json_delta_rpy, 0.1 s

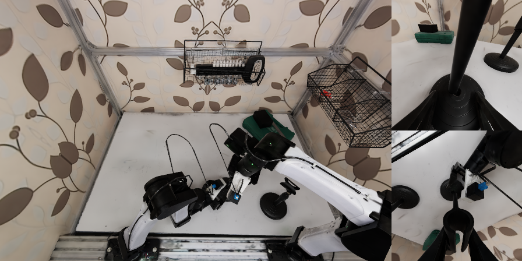R 215 -84 205, 15 14 -98, 42 89 19, 33. L 230 -62 32, 51 -82 -25, -85 -53 1, 67. Camera -55 62 802, 63 1 -77, 1 -100 0

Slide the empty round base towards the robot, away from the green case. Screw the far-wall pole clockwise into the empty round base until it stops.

{"right": {"position": {"x": -0.7, "y": -0.7, "z": -1.3}, "grip": 0.00}, "left": {"position": {"x": 0.1, "y": 0.5, "z": 0.2}, "rotation": {"roll": 0.0, "pitch": 0.0, "yaw": 0.2}, "grip": 0.73}}
